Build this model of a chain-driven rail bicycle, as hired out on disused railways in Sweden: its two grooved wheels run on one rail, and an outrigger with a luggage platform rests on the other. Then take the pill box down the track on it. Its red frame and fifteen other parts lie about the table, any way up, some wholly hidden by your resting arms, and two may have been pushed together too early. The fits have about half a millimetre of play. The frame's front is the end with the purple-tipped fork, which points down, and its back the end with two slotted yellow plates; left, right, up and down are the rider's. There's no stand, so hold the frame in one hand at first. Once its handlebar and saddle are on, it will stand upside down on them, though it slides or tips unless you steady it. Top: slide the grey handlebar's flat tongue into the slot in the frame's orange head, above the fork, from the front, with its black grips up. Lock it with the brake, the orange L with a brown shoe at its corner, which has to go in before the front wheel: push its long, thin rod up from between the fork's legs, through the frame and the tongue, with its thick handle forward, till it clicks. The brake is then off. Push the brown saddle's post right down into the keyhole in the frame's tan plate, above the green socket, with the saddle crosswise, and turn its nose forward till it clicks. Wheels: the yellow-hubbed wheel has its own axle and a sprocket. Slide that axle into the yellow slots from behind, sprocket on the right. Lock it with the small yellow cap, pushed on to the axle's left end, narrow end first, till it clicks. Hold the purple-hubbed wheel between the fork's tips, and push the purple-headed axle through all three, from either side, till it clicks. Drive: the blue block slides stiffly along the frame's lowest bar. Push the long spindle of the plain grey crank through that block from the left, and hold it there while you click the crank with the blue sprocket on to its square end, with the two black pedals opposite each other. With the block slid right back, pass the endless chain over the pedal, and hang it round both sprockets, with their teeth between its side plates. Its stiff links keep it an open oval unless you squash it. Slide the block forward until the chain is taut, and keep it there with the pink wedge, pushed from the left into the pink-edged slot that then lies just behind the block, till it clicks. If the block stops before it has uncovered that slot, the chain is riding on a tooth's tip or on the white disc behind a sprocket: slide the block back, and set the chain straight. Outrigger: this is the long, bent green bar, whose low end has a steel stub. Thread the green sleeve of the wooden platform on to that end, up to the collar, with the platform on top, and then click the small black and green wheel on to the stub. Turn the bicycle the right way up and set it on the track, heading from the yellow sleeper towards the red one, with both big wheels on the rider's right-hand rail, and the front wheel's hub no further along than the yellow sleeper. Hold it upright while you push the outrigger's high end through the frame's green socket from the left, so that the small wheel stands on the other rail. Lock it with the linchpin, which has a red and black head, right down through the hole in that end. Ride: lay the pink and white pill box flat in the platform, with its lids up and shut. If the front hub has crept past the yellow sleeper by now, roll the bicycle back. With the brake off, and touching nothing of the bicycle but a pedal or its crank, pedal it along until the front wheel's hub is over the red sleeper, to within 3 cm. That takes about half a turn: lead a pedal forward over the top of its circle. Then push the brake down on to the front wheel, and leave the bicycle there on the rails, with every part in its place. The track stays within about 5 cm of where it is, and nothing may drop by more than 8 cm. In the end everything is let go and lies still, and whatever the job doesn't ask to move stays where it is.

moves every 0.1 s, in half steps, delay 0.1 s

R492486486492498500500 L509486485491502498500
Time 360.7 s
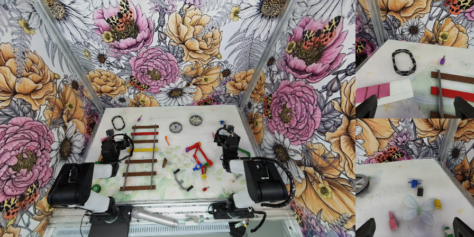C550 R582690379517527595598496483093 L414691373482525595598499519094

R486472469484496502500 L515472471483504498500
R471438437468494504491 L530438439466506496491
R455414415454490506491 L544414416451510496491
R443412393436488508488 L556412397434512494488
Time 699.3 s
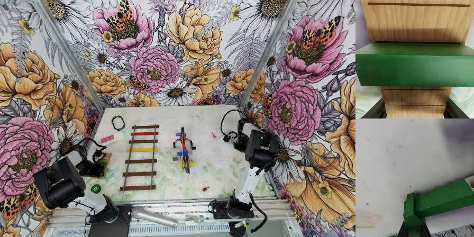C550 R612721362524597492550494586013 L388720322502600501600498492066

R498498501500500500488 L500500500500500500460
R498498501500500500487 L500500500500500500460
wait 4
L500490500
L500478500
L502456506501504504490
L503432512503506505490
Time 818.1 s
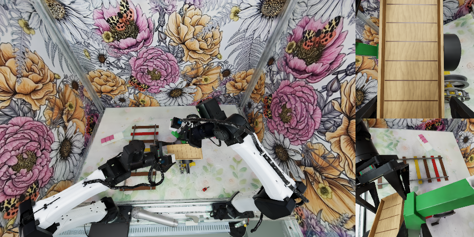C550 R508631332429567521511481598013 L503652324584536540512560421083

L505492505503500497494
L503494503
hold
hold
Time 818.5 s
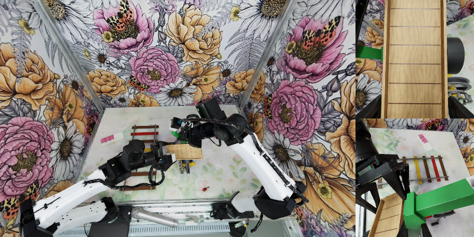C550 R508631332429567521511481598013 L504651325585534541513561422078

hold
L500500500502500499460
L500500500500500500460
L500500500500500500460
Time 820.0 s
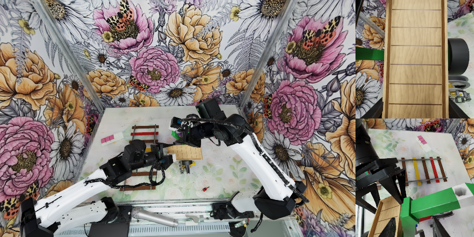C550 R507631333428566522512480597044 L504653325584536540512560421066

R505500495 L500486500505500495490
R506500492 L500486500505500495490
R506500492 L500486500505500495490
R512494491 L500488500
R520488489 L500490500
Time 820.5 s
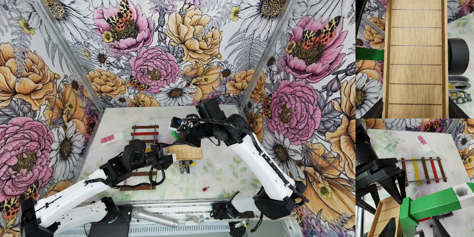C550 R507631333428566522512480597044 L504652325584535541513560421066

R535474485 L499494498
R549466481495500497500
R558480479498498492500 L499504498
R560504476499498488500 L500506500
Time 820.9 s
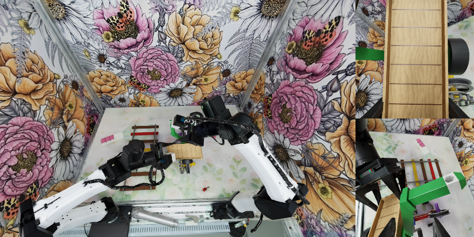C550 R510625332427564524512478597044 L504651325585533541514561422066

R545520476496496486500 L500504500
R530520480495498489500
R519520485492498492500
R514522490490500492500
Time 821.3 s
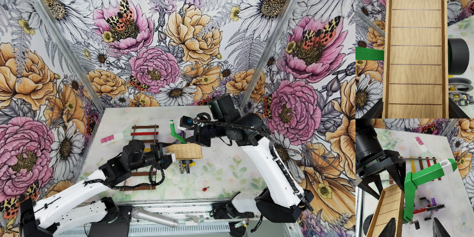C550 R515624330428565525510474596044 L504651325585533541514561422066

R514522490490500492500
R513522493490500492500
R511518493492500494500
R507512494495500495500
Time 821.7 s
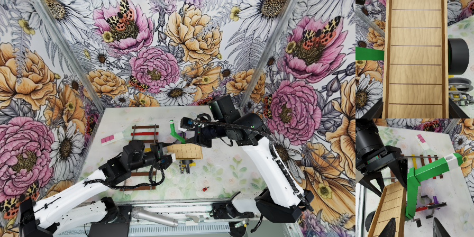C550 R516625329430567523509476597044 L504651325585533541514561422066

R503508497
hold
hold
hold
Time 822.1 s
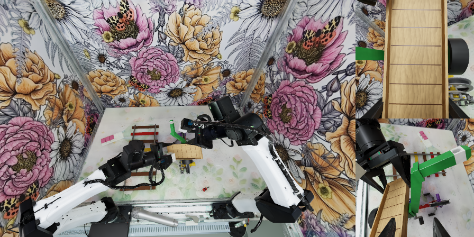C550 R517627329431569522509478597044 L504651325585533541514561422066

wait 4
L484512510495494505490
L471520522492490508490
L433542544483476515490
L400556561476464519490
L371570560467456523490
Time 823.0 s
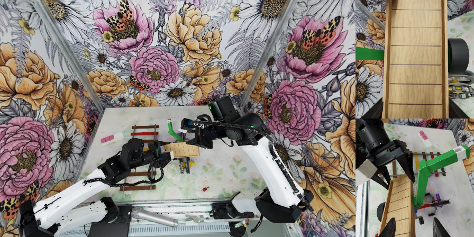C550 R517627329431569522509478597044 L498654330580538546517559421066

L358578549461454525490
L349586533454454522490
L348592519452454521490
L349596508451456517490
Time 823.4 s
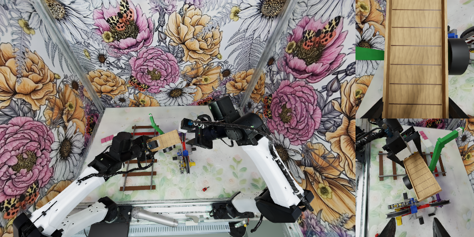C550 R517627329431569522509478597044 L475664341560554559535549420066

L356598502450462515490
L358598495451466511490
L362602493450468507490
L366602477450470499490
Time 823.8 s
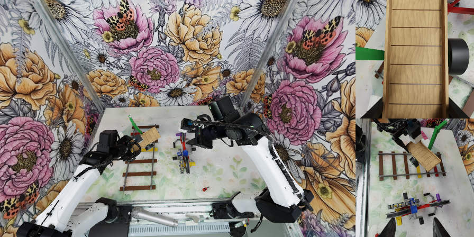C550 R517627329431569522509478597044 L448675346537570561554537424066

L369600464449472493490
L376594443450472484490
L385590431453470477490
L398582411456468466490
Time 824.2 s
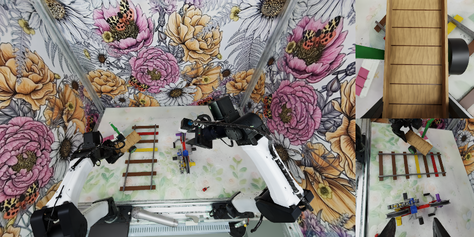C550 R517627329431569522509478597044 L421689345522582552573522435066

L409578398460466459490
L427570385466464449490
L446564378472464441490
L479548394481472443490
